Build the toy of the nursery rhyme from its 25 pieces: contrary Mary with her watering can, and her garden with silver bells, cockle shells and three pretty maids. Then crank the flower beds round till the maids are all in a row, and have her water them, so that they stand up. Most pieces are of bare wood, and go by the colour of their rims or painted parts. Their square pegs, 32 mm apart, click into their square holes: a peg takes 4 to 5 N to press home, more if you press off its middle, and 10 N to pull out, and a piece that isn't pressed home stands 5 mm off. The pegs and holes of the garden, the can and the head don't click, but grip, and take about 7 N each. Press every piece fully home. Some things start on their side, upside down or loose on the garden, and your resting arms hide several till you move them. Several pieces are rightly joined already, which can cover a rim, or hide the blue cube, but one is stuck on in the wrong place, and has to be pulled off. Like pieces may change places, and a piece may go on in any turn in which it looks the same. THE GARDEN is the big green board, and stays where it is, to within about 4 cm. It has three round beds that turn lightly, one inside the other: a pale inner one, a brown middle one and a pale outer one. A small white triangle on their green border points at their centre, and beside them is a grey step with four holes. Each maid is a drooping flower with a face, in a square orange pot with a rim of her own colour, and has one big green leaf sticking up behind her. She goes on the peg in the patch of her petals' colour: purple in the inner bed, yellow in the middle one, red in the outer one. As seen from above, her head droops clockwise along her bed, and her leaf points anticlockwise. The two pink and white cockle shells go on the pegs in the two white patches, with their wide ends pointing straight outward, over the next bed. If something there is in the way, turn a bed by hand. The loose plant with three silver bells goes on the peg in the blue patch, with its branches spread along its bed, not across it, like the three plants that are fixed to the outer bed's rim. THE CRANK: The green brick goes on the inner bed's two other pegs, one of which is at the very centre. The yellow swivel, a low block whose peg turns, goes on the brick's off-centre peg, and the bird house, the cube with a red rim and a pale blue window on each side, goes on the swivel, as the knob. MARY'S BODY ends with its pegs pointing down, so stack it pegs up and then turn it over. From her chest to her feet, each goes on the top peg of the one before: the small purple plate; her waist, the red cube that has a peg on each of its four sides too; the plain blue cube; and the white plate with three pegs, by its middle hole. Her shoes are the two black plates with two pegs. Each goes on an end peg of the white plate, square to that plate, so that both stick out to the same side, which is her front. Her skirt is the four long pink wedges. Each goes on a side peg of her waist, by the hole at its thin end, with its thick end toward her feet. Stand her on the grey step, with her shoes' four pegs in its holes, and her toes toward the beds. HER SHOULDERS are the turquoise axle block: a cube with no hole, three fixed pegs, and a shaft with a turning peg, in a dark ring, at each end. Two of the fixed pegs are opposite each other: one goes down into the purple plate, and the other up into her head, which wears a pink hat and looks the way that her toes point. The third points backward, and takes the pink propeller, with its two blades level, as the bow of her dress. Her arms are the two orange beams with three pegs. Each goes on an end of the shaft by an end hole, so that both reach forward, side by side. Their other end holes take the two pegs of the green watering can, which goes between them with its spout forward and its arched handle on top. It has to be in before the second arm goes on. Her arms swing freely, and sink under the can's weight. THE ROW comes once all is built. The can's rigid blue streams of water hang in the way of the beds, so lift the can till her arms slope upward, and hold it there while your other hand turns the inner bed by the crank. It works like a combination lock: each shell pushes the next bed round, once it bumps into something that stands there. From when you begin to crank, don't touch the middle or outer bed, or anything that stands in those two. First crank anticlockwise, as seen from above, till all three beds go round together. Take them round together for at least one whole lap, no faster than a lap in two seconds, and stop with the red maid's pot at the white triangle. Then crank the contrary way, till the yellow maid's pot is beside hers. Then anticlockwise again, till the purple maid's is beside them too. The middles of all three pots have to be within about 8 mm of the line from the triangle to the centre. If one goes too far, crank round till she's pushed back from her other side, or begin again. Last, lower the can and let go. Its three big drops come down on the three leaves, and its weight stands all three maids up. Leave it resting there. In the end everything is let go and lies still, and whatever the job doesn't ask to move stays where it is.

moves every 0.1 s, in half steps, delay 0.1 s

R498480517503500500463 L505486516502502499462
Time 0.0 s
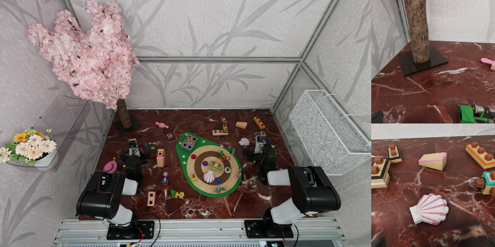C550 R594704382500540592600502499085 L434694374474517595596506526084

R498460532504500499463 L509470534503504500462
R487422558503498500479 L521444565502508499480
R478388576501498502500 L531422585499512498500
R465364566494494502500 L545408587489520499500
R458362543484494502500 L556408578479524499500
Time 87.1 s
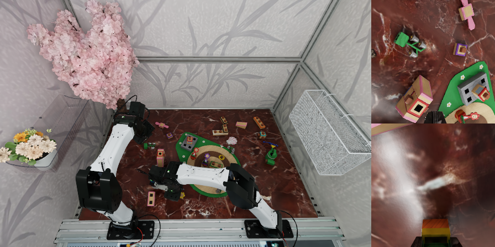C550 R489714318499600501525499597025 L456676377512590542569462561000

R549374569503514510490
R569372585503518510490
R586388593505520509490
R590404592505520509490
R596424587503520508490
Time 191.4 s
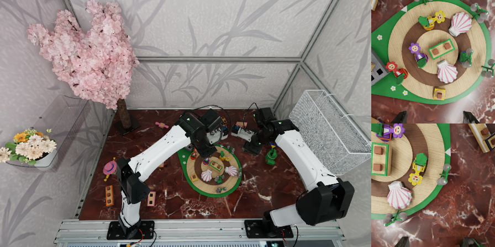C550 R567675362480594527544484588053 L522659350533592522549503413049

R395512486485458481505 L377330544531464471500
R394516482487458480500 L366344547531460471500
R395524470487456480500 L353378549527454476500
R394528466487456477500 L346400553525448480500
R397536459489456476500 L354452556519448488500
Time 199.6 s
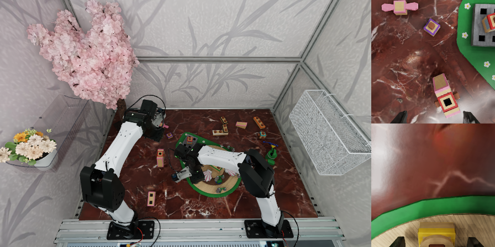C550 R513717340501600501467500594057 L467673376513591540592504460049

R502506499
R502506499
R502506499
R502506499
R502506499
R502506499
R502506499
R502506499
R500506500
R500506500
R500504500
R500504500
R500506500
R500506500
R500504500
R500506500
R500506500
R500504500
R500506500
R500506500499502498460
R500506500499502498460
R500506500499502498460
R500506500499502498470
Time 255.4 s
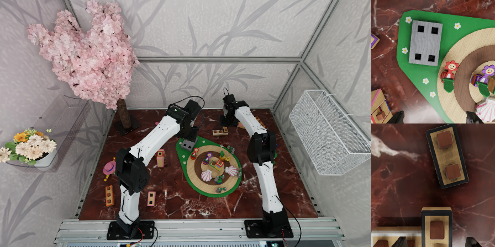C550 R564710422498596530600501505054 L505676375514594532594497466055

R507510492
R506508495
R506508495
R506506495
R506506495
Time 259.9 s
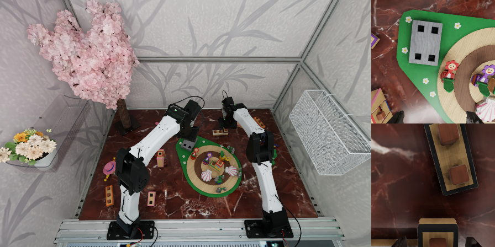C550 R564716422498596528600501505054 L505676375514594532594497466055

R506504498497498500460
R505502496499498498463
R503502498499498498470
R505502496497498500470
R505502496497498500470
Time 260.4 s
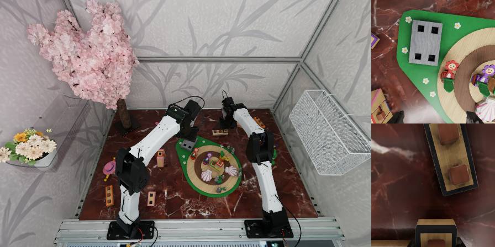C550 R564716422498596528600500505030 L505676375514594532594497466055

R503502498
R503502498
R505502496
R503502498
R505502496
R503502498
R503502498
R505502496
R505502496
R503502498
R505502496
R505502496
R503502498
R505502496
R503502498
R503502498
R505502496
R505502496
R503502498
R505502496
R505502496
R503502498
R503502498
R505502496
R503502498
R505478496500500500490
R508454497503500500490
R533422487506504501490
R560394479508508501490
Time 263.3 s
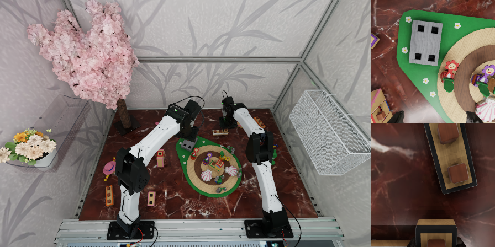C550 R565715421499596527600500505031 L505676375514594532594497466055

R598388456507514502490
R622380445510518503490
R628406430511520501490
R618440427512518503490
R596484422510514503490
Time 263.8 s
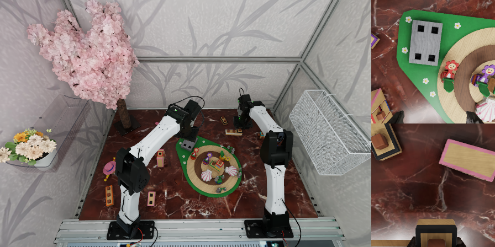C550 R588704409503597525600499491031 L505676375514594532594497466055

R584512426510512503490
R558526447512506503490
R540528466515502503490
R518514496518500504490
R506502511520498502490
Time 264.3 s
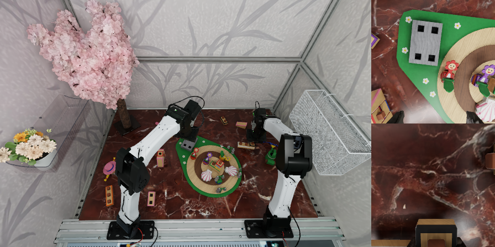C550 R601716393505598521599499483031 L505676375514594532594497466055

R499482521517498502490
R496478518514498502490
R497478512511498501490
R498480507508498501490
R500480503506498501490
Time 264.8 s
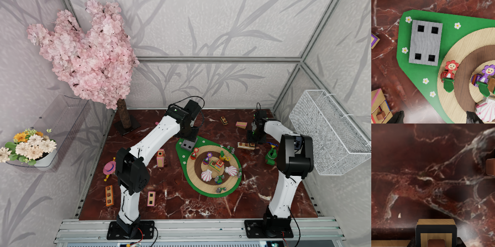C550 R601716396504597525599500483031 L505676375514594532594497466055

R498482501
R497482500
R497482500
R498482501
R500482500
R497482500
R497482500
R497482500
R499482498
R497482500
R499482498
R499482498
R499482498
R497482500
R497482500
R499482498
R499482498
R497482500
R499482498
R499482498
R498482501
R497482500
R497482500
R499482498
R500482500
R497482500
R497482500
R500482500
R497482500
R497482500
R496486501507500502490
R492490503510500503490
R491490502510500503490
R492488503510498503490
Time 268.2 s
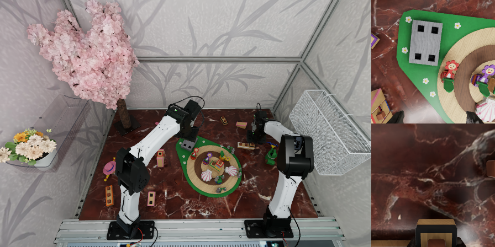C550 R601716396504596527599500484031 L505676375514594532594497466055

R492490503507498502490
R492492503507498502490
R492492503
R492494503
R492494503
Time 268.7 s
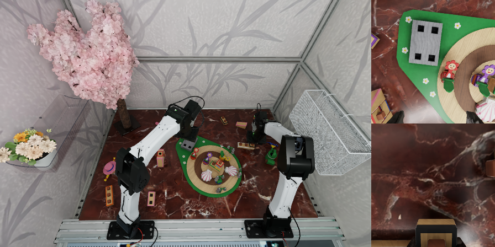C550 R601716396504596528599500484031 L505676375514594532594497466055

R492494503
R492494503
R492494503
R494496505
R495496504
R495496504
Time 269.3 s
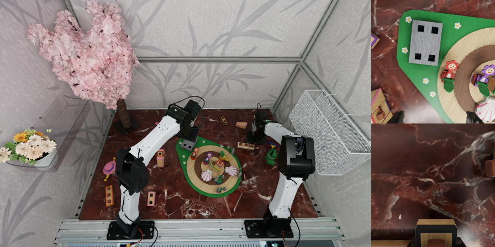C550 R601716396504596529599500484031 L505676375514594532594497466055

R495496504
R495496504
R495496504
R495496504
R495496504
R497496500
R502498496
R505498496
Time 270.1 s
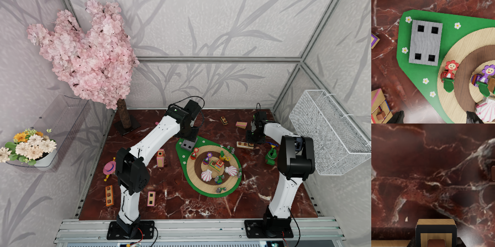C550 R600716397503595531599502485031 L505676375514594532594497466055

R506498495
R506498495
R505498493
R505498493
R505498493
R505498493
R506498495
R505498493
R505498493
R505498493
R503496495500500500525
R502492499503500500525
R501472492503500500522
R501454489
R496428482504498502500
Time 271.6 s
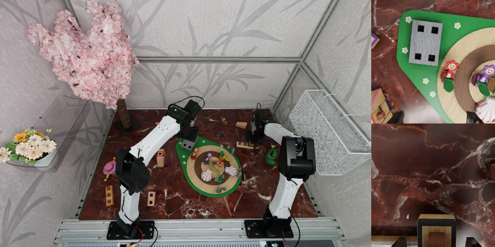C550 R599713396503594533599502485054 L505676375514594532594497466055

R494414477504496502500
R474412503512486503500
R456412535521476501500
R439436571528468501500
R428458590531462501500
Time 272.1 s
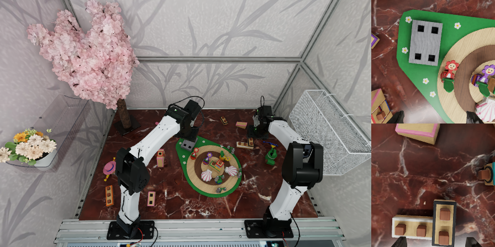C550 R592696399497590544600505496054 L505676375514594532594497466055

R427482608536462500500
R427502621536462500500
R424524630536462500500
R420530634536464500500
R421532636537466499500
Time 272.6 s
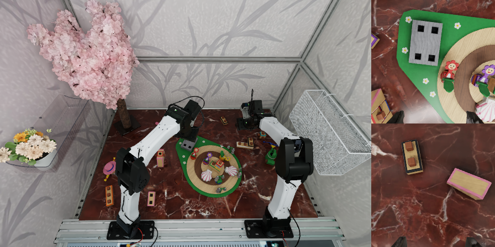C550 R578698419485579559598504520054 L505676375514594532594497466055

R423532635537470499500
R437536618531478501500
R451540602526484500500
R468536576518490501500
R479530560513494500500
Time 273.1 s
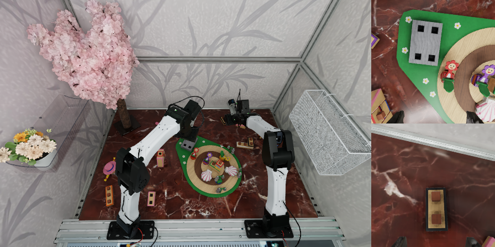C550 R567705436477571567595501531054 L505676375514594532594497466055

R491520537507498499500
R500512526
R502512516
R502514516
R502514516
R501514514
R501514514
R501514514
R501514514
R501514514
R501514514
R503514513
R501514514
R503516513
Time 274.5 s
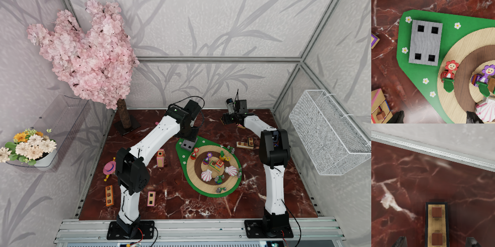C550 R567705438477569568595500532054 L505676375514594532594497466055

R503516513
R501518512
R501516512
R501516512
R503516510
R501516512
R501516512
R501516512
R503516510
R501516512
R502516509
R503510508
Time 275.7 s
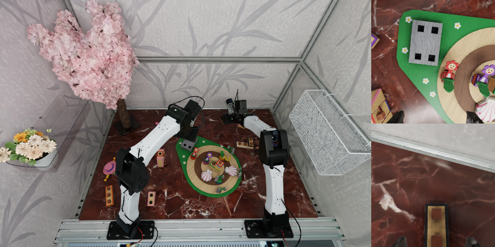C550 R567706439477569568595500532054 L505676375514594532594497466055

R502508509
R503506508
R503506508
R503508508
R502506509
R503508508
R503506508
R503508508
R503508508
R503508508
R499522518
R495538529498502501500
R493550536
R492558535
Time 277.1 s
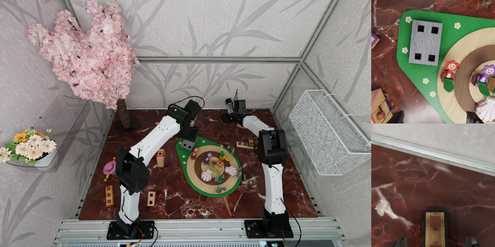C550 R566710443477569569595500532054 L505676375514594532594497466055

R491550530
R489540529
R490528523
R490524516
R492520503
